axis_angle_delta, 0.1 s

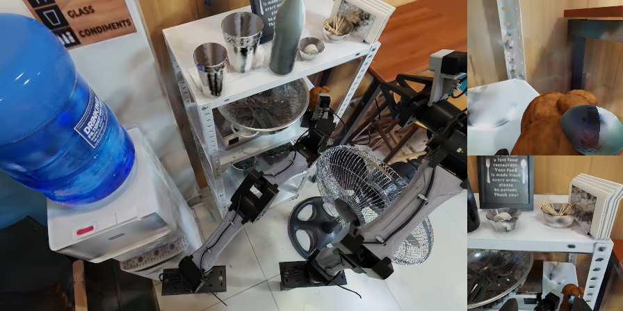R 315 -308 37, 91 41 -9, 41 -91 0, 42. L 544 -268 -289, 98 -17 1, -17 -99 0, 57. Camera -83 47 458, 50 0 -87, -5 -100 -2

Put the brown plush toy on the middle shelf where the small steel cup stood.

right position: 0.0 0.0 0.0; rotation: -0.56 -0.64 0.53 0.1; gripper: 4.2
left position: -3.5 0.0 2.5; rotation: 0.11 0.60 -0.80 2.4; gripper: 5.7
